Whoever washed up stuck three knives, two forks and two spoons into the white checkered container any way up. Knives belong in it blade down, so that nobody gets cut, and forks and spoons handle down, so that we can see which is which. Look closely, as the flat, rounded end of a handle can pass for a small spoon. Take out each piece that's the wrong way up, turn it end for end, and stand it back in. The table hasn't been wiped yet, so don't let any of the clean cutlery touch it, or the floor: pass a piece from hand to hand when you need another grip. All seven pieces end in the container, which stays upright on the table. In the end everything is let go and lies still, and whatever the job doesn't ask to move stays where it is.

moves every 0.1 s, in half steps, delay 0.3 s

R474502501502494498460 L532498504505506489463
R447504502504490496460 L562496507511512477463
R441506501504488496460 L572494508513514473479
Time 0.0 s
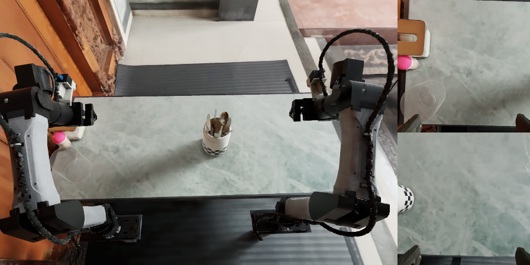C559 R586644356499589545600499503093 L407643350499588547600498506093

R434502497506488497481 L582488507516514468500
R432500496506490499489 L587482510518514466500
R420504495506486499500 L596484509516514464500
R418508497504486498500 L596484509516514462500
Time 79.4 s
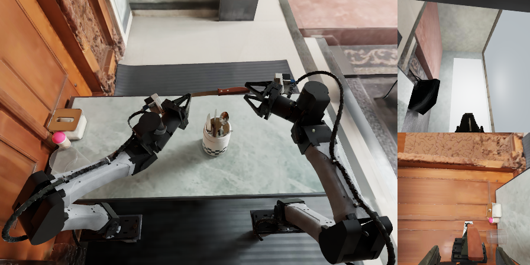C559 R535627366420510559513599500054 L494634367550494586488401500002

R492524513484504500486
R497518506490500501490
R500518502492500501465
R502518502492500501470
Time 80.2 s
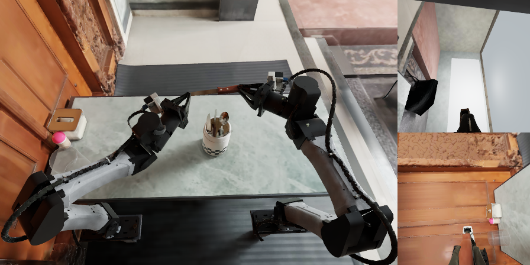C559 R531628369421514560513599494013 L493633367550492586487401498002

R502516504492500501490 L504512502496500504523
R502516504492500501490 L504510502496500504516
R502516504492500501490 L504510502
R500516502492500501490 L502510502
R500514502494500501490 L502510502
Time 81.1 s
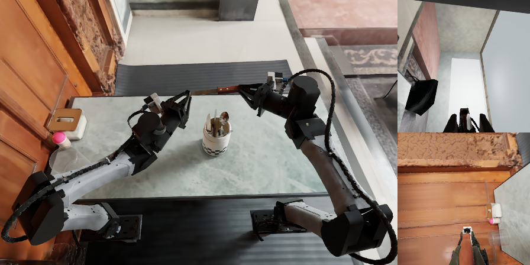C559 R531628369421515560513599492012 L493633367550492586487401498023

R536498502497496470490 L486528466503518530500
R554484504501496456490 L495532475507526543500
R559480497504494448490 L501532476508532551500
R555496492501494442490 L507528477512538554500
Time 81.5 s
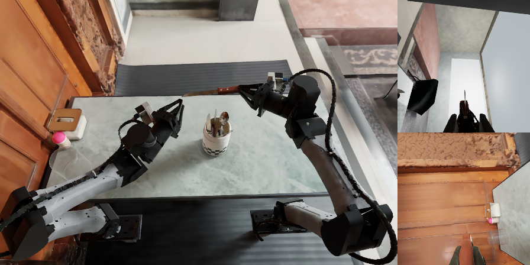C559 R532628370422517560515598491012 L487633358550492586488401497023

R555512490497496439490 L509524475512540556500
R538530488491498455490 L514520479507532541500
R534534486491498455490 L516516480509534541500
R530530485491496451490 L512512479511534542500
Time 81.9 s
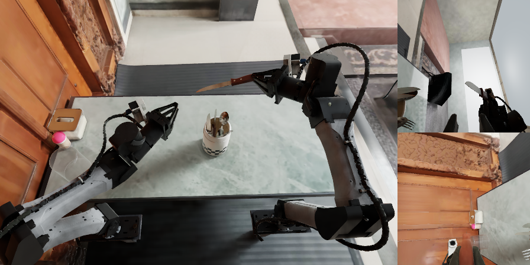C559 R541619373428530563537593498012 L484635356560497580508401491023

R528516487498496445490 L506514485513536548500
R522514484501494442490 L508518485512538550500
R512528481499496441490 L508520483512540552500
R504534482496496443490 L508526483510542551500
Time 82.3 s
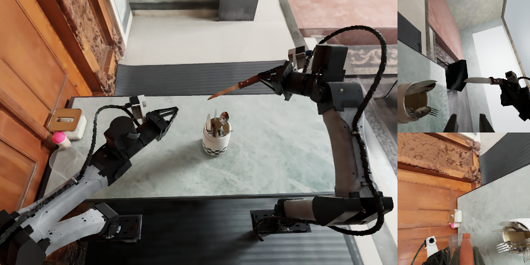C559 R546619373436545562557582498012 L483638355569507572526405485023

R500540486495498451490 L506530485509540549500
R501538488497500459490 L506530485507536545500
R501532492498502468490 L506528485506532539500
R500518496498502482490 L503526488504530535500
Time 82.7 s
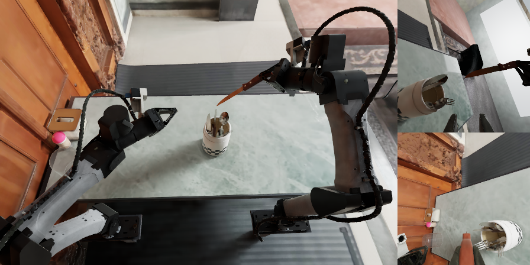C559 R546618371447558562575566503012 L482638354576518562543414472023

R500508498499502494490 L501524494505528531500
R502504500 L500516498502518520500
L504508498501510510500
L506504497500506504500
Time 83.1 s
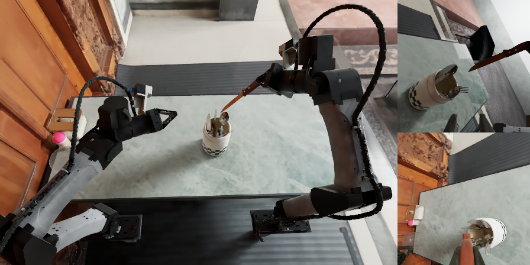C559 R545621370455564562583555503012 L482641353579530553554425462023

L506498499
L504498498
L504498498
L506498499
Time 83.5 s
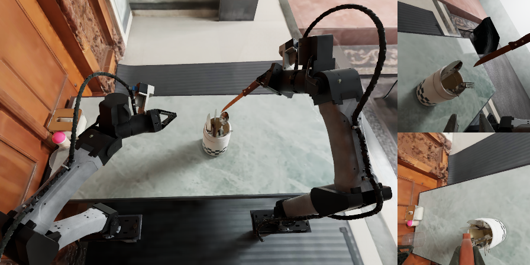C559 R545621370455564562583555503012 L481643353579534551557429459023

L506498499
L506498499
L504498498
L504498498
L504498498
L506498499
L506498499
L506498499
L504498500
L504498500
R492508503506486497490 L504498500
R483514506513472491490 L506498499
R477526507517462488490 L506498499
R475526509522458486490 L504498498
R471524509524456487490 L504498500
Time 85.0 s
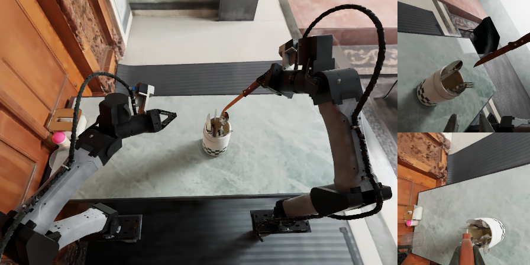C559 R545623370455565561584554504012 L481643353579534550557429458023

R469518509526454487490 L504498500
R467518506527454489490 L504496500
R467524506525454489490 L504496500
R466530502526454487490 L504496500
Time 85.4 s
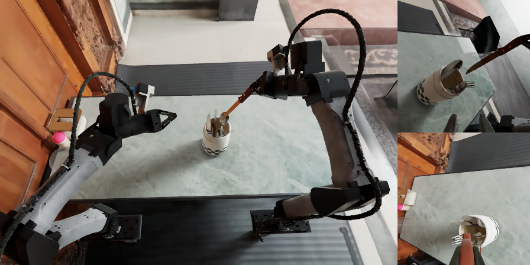C559 R542630371450567555586547520012 L481643353580534550557429458023

R464530500526454487490 L504498500
R464532500525454489490 L504498500
R464534498525454489490 L504498500
R464538498525454489490
